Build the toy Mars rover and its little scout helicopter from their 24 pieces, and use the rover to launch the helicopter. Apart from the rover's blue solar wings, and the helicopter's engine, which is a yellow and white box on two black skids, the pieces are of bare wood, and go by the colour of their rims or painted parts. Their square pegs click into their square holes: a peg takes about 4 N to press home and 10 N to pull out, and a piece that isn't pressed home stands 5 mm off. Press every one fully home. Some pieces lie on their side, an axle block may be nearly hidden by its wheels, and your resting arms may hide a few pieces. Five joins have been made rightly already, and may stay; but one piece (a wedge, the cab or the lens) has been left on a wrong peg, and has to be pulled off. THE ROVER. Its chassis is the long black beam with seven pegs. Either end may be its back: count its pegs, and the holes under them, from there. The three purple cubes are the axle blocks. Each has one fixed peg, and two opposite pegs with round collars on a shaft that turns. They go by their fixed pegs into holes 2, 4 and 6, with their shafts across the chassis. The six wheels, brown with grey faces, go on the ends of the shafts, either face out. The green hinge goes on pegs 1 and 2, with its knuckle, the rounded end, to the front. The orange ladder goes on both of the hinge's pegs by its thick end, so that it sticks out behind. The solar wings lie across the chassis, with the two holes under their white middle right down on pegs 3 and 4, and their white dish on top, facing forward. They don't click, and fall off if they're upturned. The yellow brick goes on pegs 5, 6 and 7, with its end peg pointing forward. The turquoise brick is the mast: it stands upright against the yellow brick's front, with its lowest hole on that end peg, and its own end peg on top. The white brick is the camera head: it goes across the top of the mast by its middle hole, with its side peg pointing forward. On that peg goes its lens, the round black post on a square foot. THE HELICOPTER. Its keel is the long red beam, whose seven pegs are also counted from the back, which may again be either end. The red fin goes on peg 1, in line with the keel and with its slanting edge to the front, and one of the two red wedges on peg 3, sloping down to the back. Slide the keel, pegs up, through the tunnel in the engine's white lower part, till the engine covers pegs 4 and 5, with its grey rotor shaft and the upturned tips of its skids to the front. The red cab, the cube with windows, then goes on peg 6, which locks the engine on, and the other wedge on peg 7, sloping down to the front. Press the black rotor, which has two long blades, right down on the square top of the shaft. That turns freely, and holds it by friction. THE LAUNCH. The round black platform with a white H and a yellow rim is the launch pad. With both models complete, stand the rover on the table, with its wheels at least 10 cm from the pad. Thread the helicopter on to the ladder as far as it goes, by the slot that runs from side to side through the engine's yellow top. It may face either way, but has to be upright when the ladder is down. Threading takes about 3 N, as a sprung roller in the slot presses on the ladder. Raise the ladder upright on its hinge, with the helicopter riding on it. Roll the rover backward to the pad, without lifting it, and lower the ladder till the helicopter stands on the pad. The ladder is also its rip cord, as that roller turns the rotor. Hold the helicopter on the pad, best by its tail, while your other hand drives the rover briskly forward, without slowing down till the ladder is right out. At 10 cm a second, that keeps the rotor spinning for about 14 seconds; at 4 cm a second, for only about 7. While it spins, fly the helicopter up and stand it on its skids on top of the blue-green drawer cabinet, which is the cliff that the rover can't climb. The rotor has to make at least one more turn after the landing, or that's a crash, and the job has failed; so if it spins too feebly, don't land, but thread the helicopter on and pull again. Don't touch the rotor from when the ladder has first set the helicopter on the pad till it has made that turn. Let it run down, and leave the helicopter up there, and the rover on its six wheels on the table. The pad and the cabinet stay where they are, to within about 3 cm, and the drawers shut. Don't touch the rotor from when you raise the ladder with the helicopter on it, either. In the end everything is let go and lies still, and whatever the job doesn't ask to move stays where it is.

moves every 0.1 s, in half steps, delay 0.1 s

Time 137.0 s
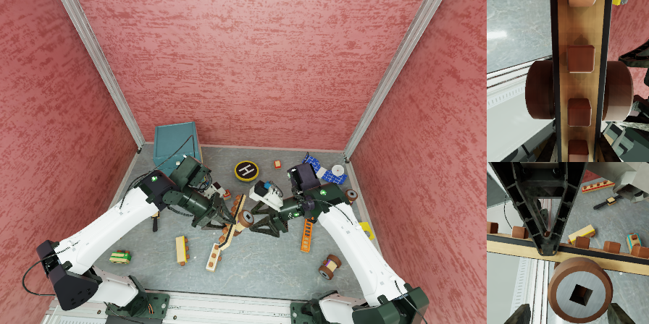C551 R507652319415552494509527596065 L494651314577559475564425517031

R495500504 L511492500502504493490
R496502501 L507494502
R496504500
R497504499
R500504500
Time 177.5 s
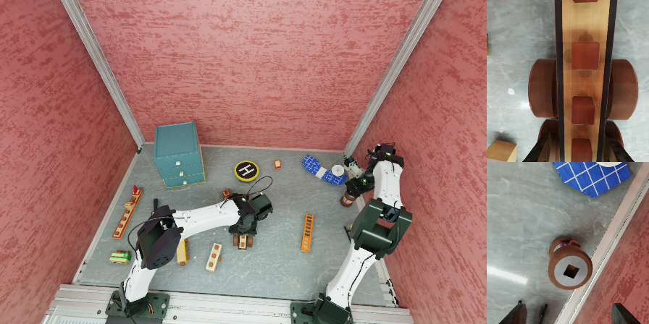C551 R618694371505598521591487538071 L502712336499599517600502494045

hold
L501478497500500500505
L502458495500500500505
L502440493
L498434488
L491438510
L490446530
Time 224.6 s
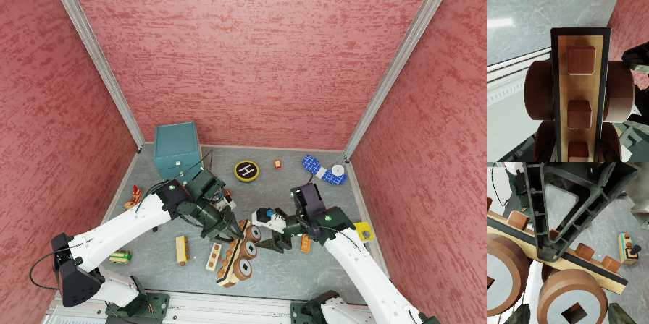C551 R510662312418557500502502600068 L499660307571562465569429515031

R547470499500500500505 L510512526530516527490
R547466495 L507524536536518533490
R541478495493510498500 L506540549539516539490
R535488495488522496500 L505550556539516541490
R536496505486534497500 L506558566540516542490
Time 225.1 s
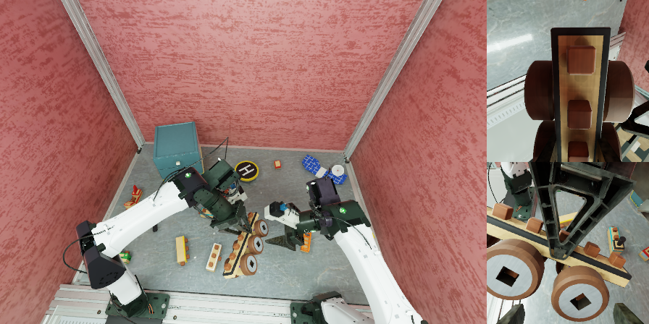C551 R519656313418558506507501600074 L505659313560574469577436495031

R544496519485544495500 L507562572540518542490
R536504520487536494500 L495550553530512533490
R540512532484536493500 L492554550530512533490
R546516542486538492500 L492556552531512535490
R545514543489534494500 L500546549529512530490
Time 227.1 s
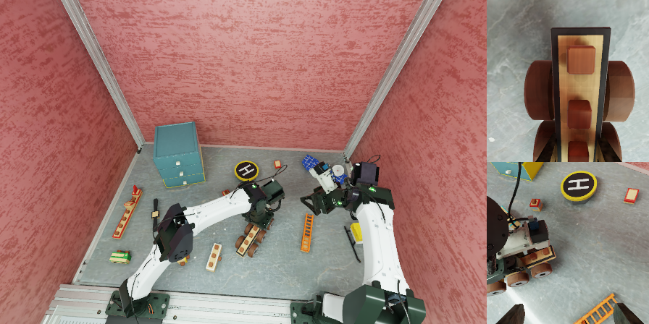C551 R558663348448570549579518559074 L518706340513599507583493445031

R579518581496536491500 L482540520514498514490
R581520580496536491500 L479532517512498515490
R579522581496536491500 L476526516510498515490
R579522581496536491500 L473522515511498517490
R581524580496536491500 L473522513511498517490
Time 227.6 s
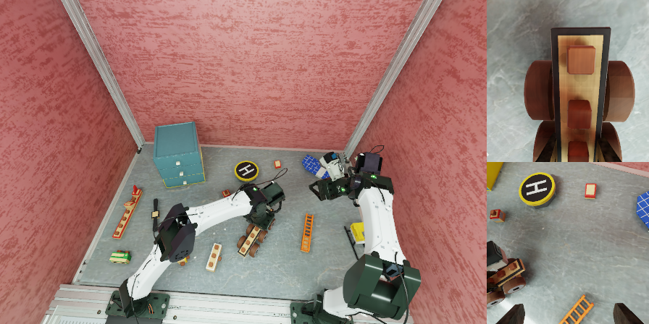C551 R570668362460574554589518542074 L519709341515598510583493445031

R582522580496538491500 L472522511511498517490
R582524580496538491500 L474520510508498516490
R582526580496540491500 L479514508507498512490
R582528578496540491500 L488506507505498509490
R584530577496540491500 L491500504504500505490
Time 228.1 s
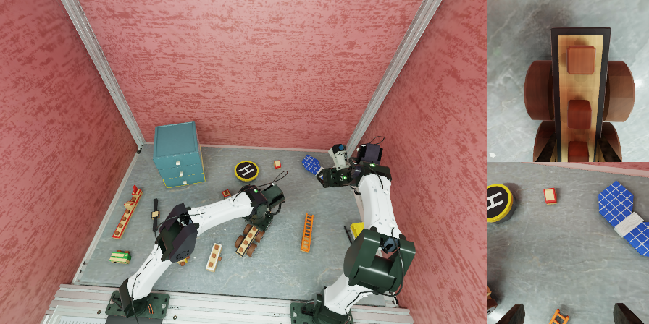C551 R583673376474578557596517521074 L517712342509599513584499445031

R585530576496542491500 L489500504
R585530576496542491500 L492500501
R583532575496542491500 L492500501
R583536575496544491500 L492500501
R575534567496542491500 L492500501
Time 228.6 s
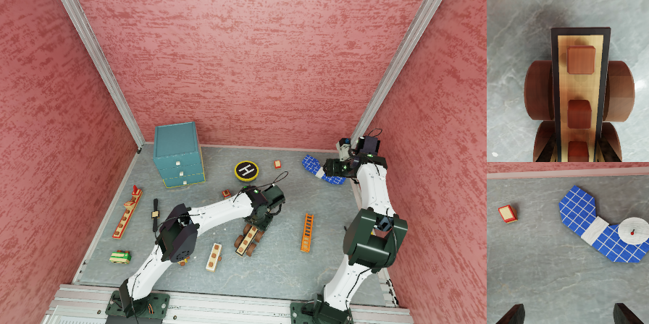C551 R593679388487581557599515502074 L517712342508599514584501445031

R575540565495544491500 L494500502
R576542563494546490500 L494500502
R565538552495540491500 L494500502
R561548547490544491500 L496500501
R557552542488546492500
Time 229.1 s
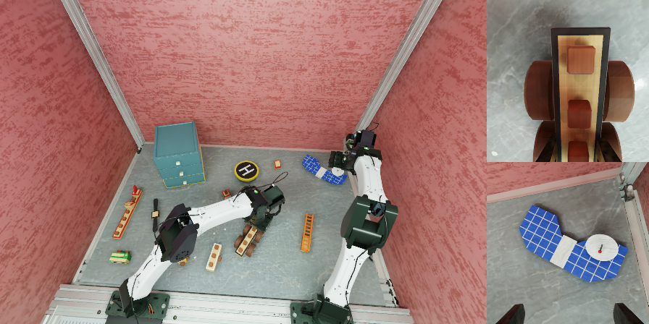C551 R605685400502583556597512479074 L517712342508599514584501445031

R548544535491540493500
R539550523489540494500
R532548516489538494500
R531544520490536491500
R525540516493530492500
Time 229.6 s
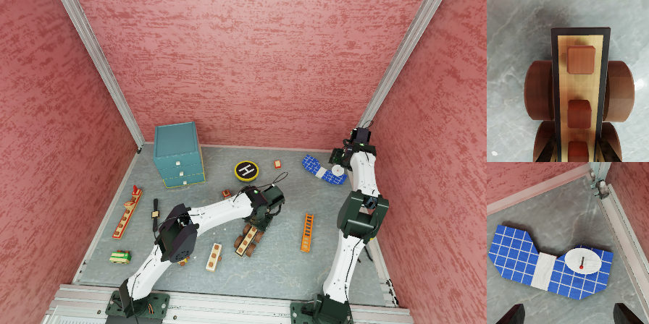C551 R612691407515585550590509458074 L517712342508599514584501445031

R523540508491528493500
R519538504491526493500
R519534504493526492500
R516536502493524492500
R516538502493524492500
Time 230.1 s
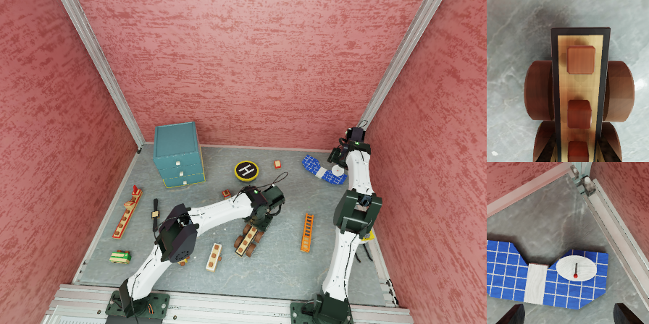C551 R614696408522587545584506446074 L517712342508599514584501445031

R517536504493522492500
R516532502495518491500
R513526501495514493500
R513520499495510493500
R511520500495508493500
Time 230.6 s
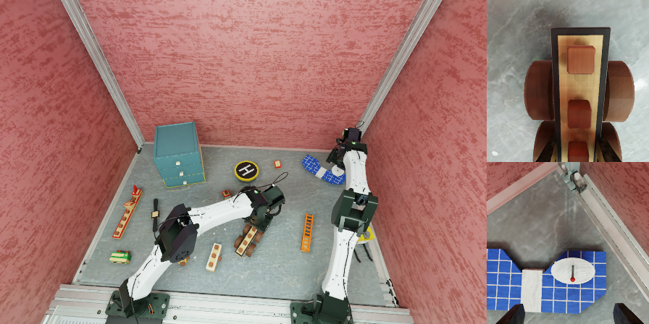C551 R614698409526587541580505440074 L517712342508599514584501445031

R509520501497506493500
R509522501497506493500
R507520502496506495500
R507516502499504496500
R505510502
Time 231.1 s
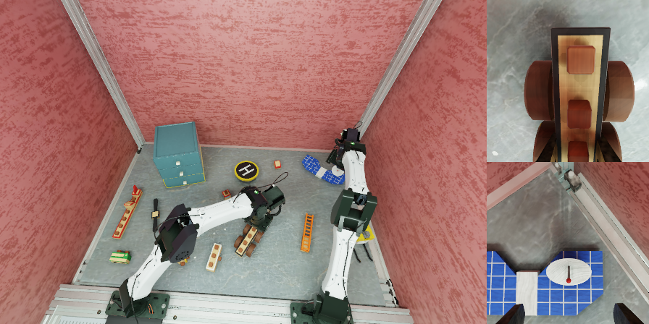C551 R615700409529587539578502438074 L517712342508599514583501445031

hold
R501492502
R501492502
R500492500
R499492498
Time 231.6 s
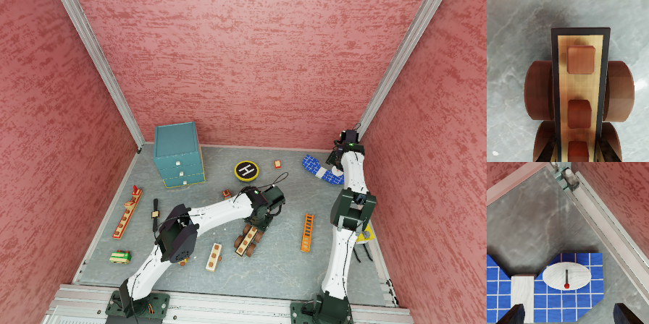C551 R616702409530587539578501437074 L517712342508599514583501445031

R499492498
R499490498
R499484503
R499484503
R499484503 L502500499497498499515
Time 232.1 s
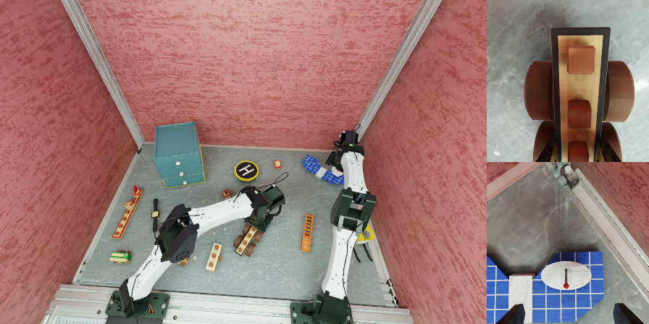C551 R616703409530587538578501437074 L516712342508599515583502444031

R499484503 L502500499497498499515
R501486502 L502500499497498499514
R499486503 L509502495494498496500
R500488500 L510502492493498494500
R500490500 L509504490493498494500
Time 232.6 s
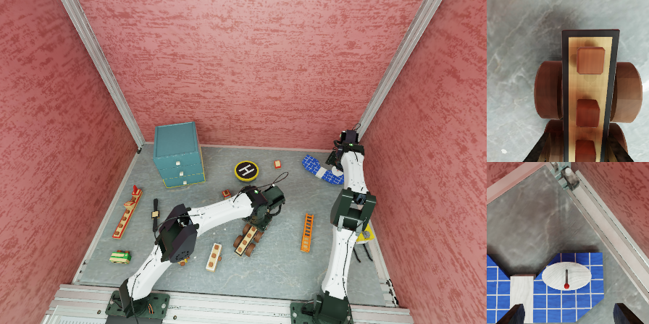C551 R616702409530587539578501437074 L515712343505598517583505445044

R499496498 L507504491494498496500
L505504492494500496500
L504502494
L503502497
R499504498
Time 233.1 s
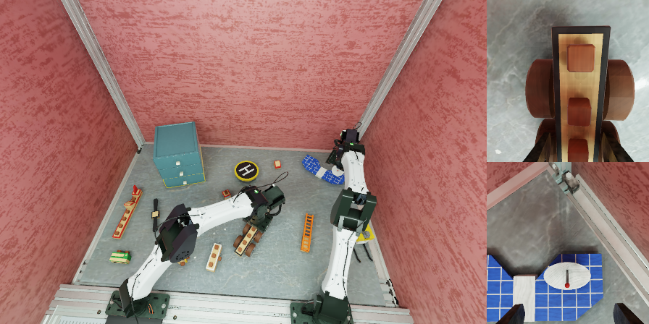C551 R616700409530587540578501437074 L516712342507599514583502444044

R499508498
R499508498
R499508498
R499508498
R499506498
R500504500
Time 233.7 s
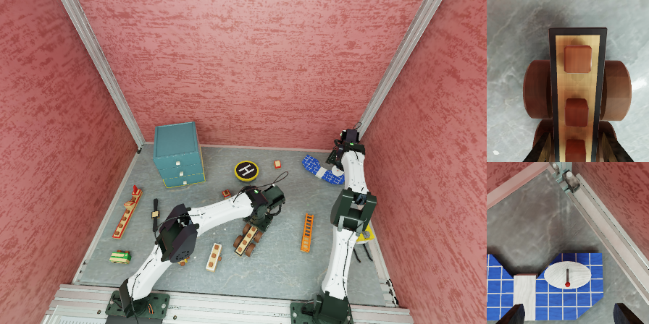C551 R616701409530587539578502437074 L517712342508599514583501444044

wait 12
R505518507
R509534512497500499500
R509534512
R510550513
R508566510494500500500
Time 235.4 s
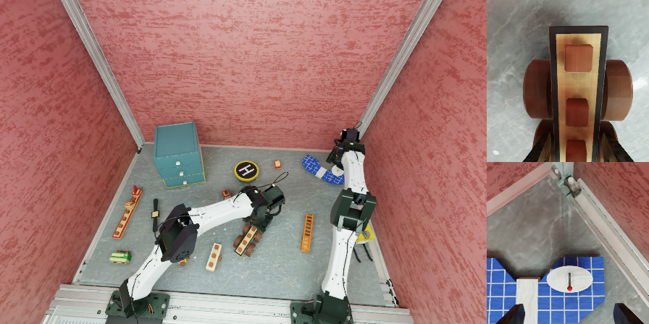C551 R616700410530586541578502437074 L517712341508599514583501444044

R509574512494500500500
R507566508494500500500
R507560508
R507556506
R508558505
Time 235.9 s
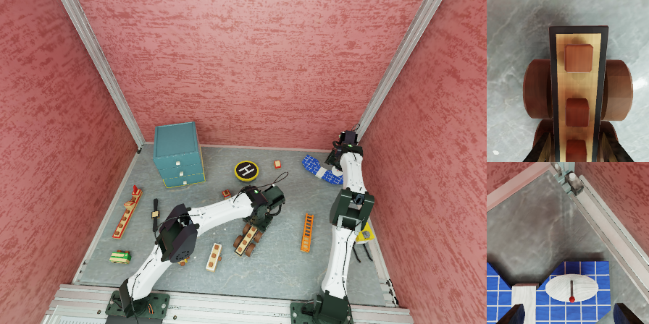C551 R616704412530586541578502437074 L517712341508599514583501444044

R508562505494500500500
R510566503492500501500
R510568503492500501500
R510556503494500500500
R510542503
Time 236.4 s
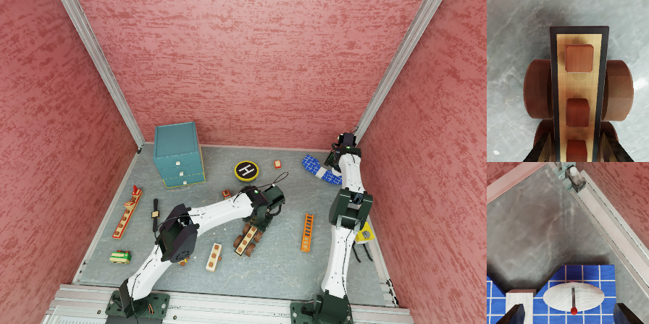C551 R617709413530587540578502437074 L516712341508599514583501444044

R510534503
R509534501
R508534499
R507536497
R507536495494500500500
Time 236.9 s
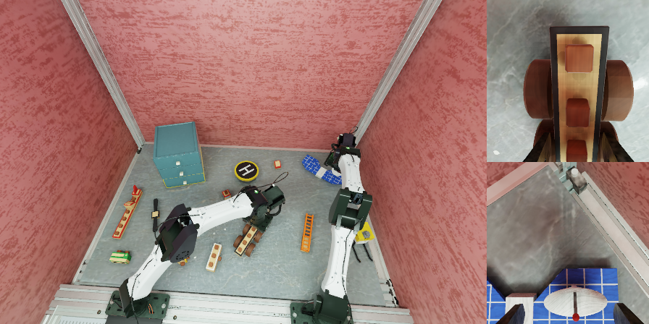C551 R617709414530586541578502437074 L516712341508599514583501444044

R506534493494500500500
R504526494494500500500
R502512495
hold
R500494500
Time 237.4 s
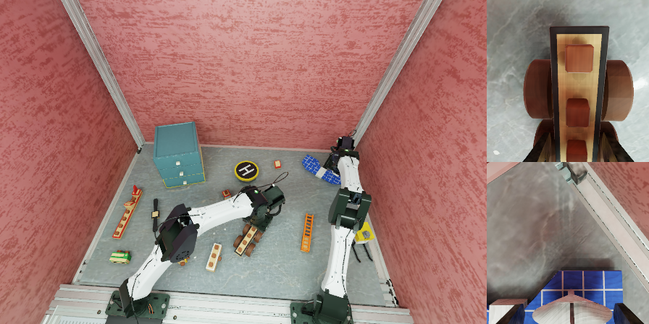C551 R618715413530587538578501438074 L516712341508599514583501444044

R500492500
R500492500
R500492500
R500492500
R500492500
R501492502
R501494502
R501496502
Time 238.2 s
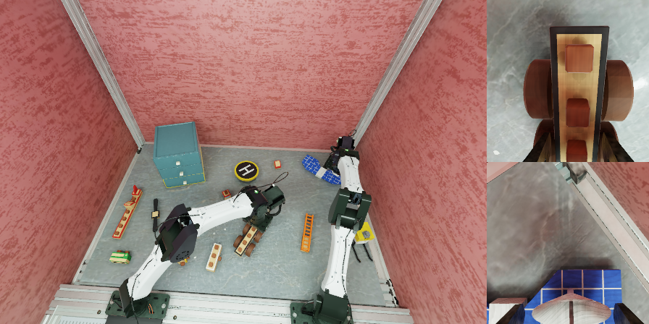C551 R618714413530587538578501438074 L516712341508599514583501444045

hold
R500500500500500500460
R500500500500500500460
R500500500500500500460
R500500500500500500460
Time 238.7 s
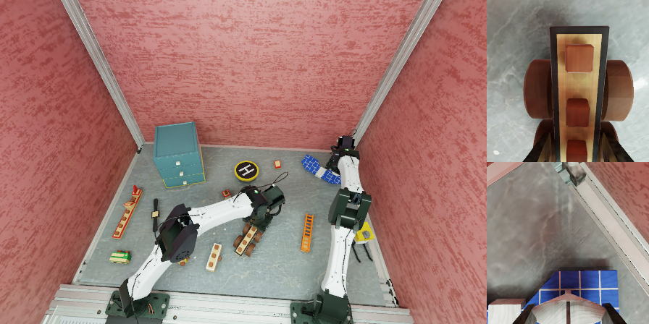C551 R618714413530587538578500437055 L516712341508599514583501444045

R500500500500500500460
R500500500500500500460
hold
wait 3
R500478500 L499480498500500500537
R499456498 L499460496500498500537
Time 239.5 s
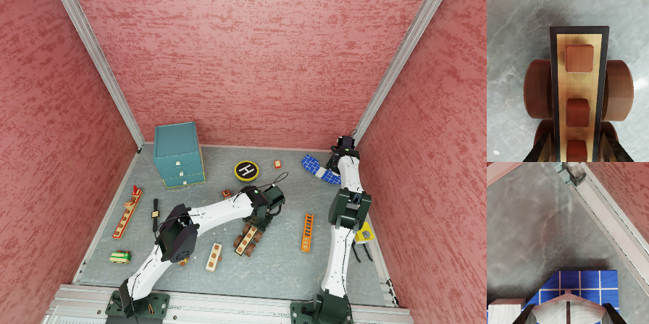C551 R618714413530587538578500437055 L516712341507599514583501444054

R490440480 L498446494500500500518
R479438457 L503436497
R470440439496498501490 L500440494
R463412448508496499490 L471446486504492499500
R459392460519496495490 L443452481506486498500
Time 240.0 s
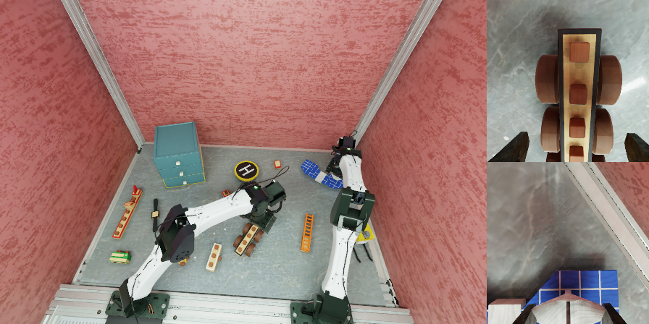C551 R615711404528591530578497437055 L516706341507599513583502445081

R455398462519496495490 L425444478509482495500
R445414463518496497490 L428432485512482487500
R440432461516496498490 L435434493514484482500
R439446453513498499490 L431448493515486483500
R456452470513500499490 L458462497512490487500
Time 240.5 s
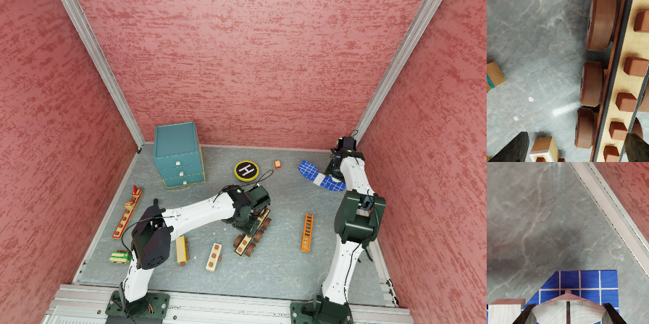C551 R607699392528590534580497440055 L498702335502599514588505452081

R457450472514502499490 L460468496512492487500
R453452467514502499490 L453470495512492487500
R443456447512502498490 L430474486511490489500
R454456464513502499490 L453466495510492487500
R453456467514504499490 L456466498512492487500
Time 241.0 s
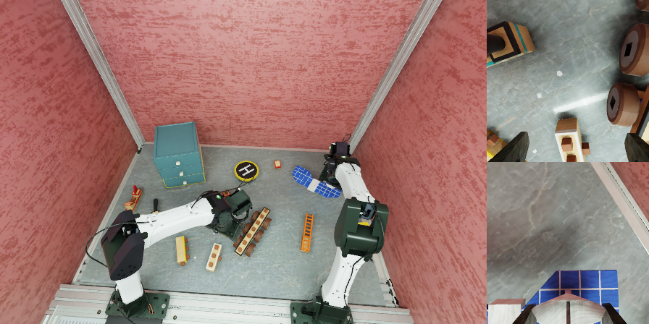C551 R597696383528590534581497441055 L484702331502599516590505457081

R451462463514504499490 L451474495510494487500
R444470444511504500490 L428480485510494492500
R453468462511502500490 L450476494509496490500
R454464464513504499490 L452474493511496489500
R452470459511504500490 L448480492511498489500
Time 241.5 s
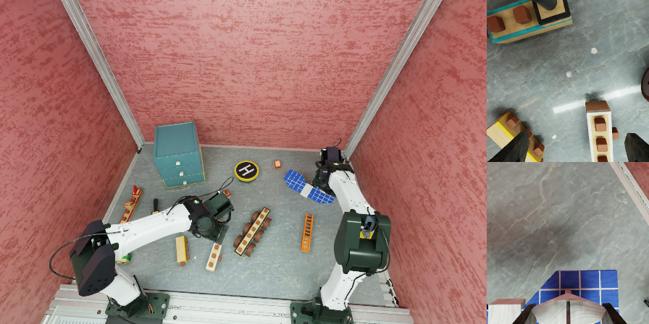C551 R587692375528589537582498442055 L471700329504598519593504463081

R443478441507504502490 L428486485508496493500
R453478456507504502490 L450480492508498493500
R455478455507504502490 L452480493510500492500
R453482450506506500490 L444488488509502495500
R442486434504506500490 L426492480507500495500
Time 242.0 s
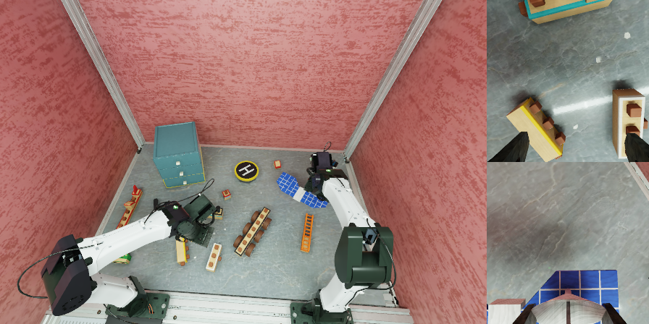C551 R578690367528588538582499443055 L459701326504598521594503467081

R453484450504504500490 L448486488506500493500
R457484450507506502490 L450488487506502493500
R456488446504508500490 L443494481504502494500
R449492434504506500490 L426498475504500494500
R456490448504504500490 L450492481504504494500
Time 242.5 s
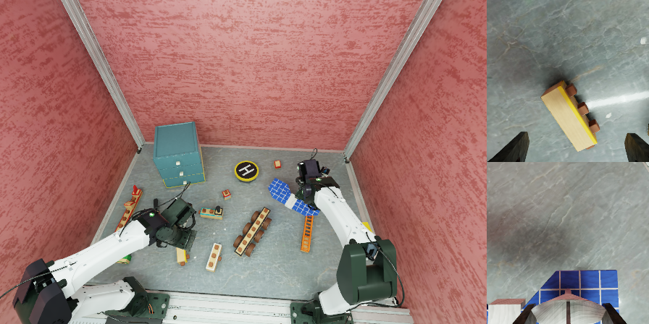C551 R567689358528588538583499444055 L444701323503597524596504472081

R460492447504506500490 L452492480504506494500
R457494446504508500490 L446498478502506495500
R449498436502508499490 L429500472502504495500
R460496447503506501490 L451496478503506497500
R465496447504508500490 L455498479503508497500
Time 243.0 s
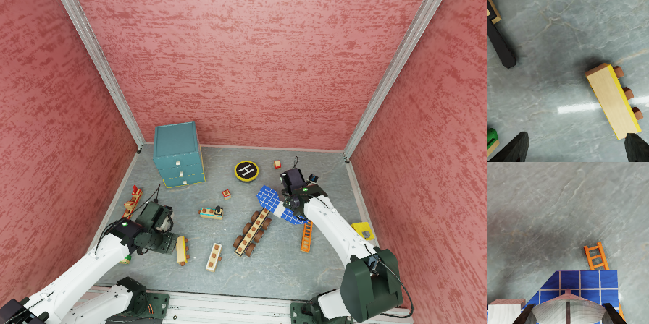C551 R553689349526588540584499446055 L427702319502596526598504480081

R463498444504510500490 L450502476502510495500
R452500437504508499490 L430504474502506495500
R463498450502508499490 L453498479504510494500
R468500450502510499490 L462498480504516494500
R465502449502510499490 L459502482506516493500
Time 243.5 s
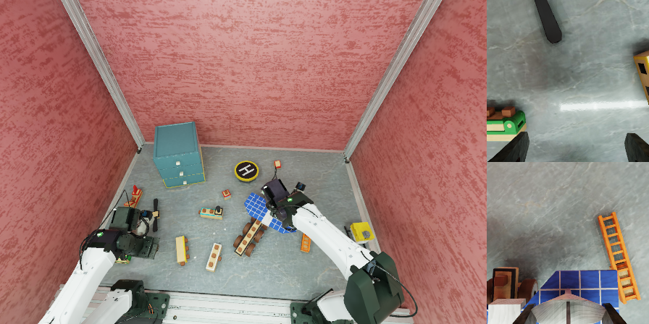C551 R544689342525588540585500447055 L414703316501596526599504484081

R453504445504508499490 L438504479507510495500
R464504456504508499490 L463500487509514495500
R470512473503508497490 L466500490509520496500
R469520486501508497490 L460500492511520496500
R463522493502506495490 L446502489511512496500
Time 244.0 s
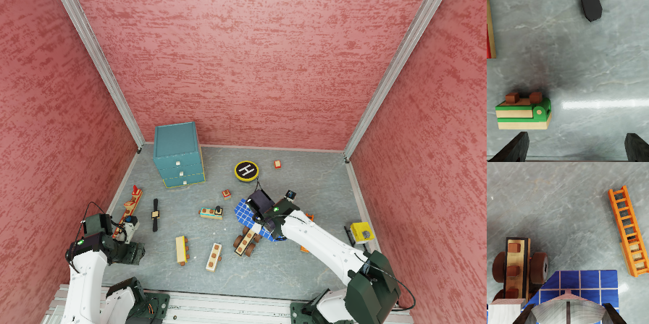C551 R534691335525588540585500447055 L401704311500596527599503489081

R462514496 L462502496511516496500
R478500500506506500490 L472500505514518497500
R494492502507506502490 L475496512516514498500
R503488503507506502490 L473494513517508500500
R503490503506504500490 L475494514518508502500
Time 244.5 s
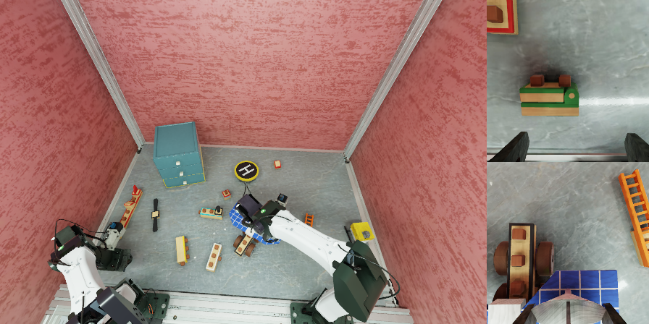C551 R529695334526588539584498446055 L390707306503597525600499492081

R503490503506504500490 L481492516518508502500
R503490501506504500490 L485490517518506502500
R503490501506504500490 L488490518515506501500
R502492499 L488490518515504501500
R500492500 L487492516515504501500
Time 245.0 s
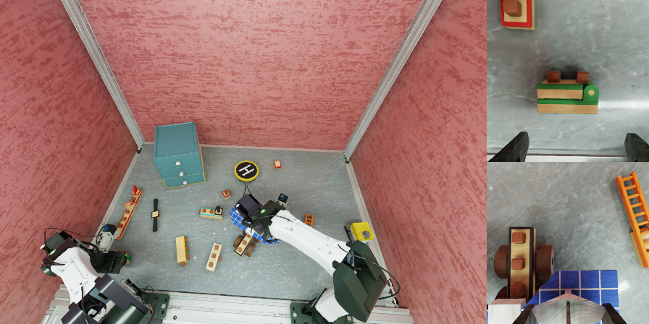C551 R529694334527588540583499444055 L387708306503596528600499493081

R499494498 L487490516515504501500
R501494497 L492488518513504501500
R501496497 L497486520513506501500
R502496499 L500484522514506503500
L502484521514506503500
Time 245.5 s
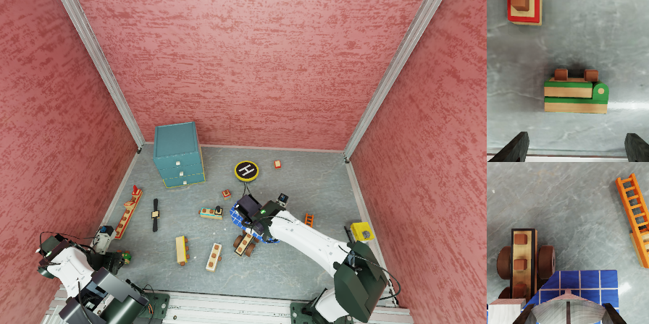C551 R529693334527587541583500444055 L385709305503596528600499494081

L502484521513504501500
L502484521513504501500
L500486517511504502500
L499488513510504503500
L498490507505502502500
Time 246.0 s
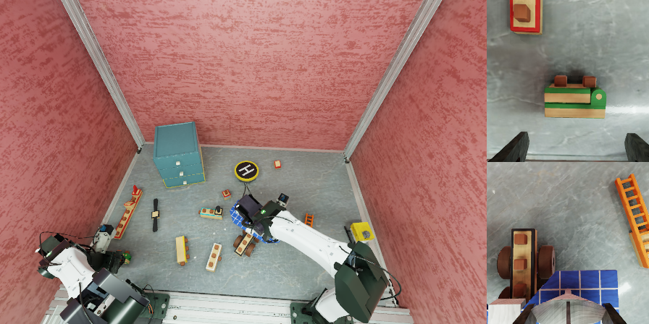C551 R529693334527587541583500444055 L385708307504595532600499493081

L498494505
L496496501
L496496501
L496498500
hold
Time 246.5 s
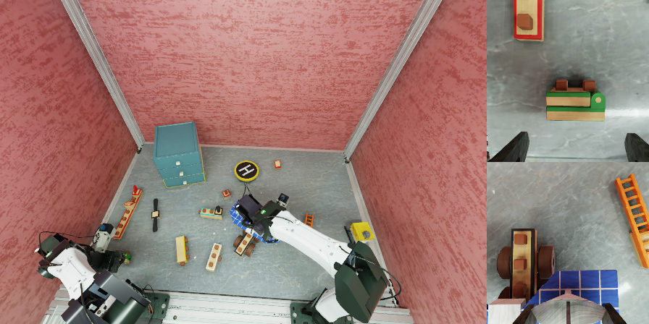C551 R529693334527587541583500444055 L385707308503594534600500492081

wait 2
R504502505
R508504510
R510506513
R513508516
R513510516
R510512515
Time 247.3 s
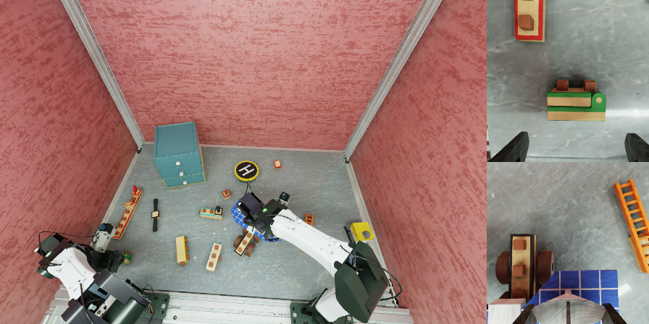C551 R530693336528587541583500444055 L385707308503594534600500492081

R509514512
R506514504
R503514501
R504514499
R503516497
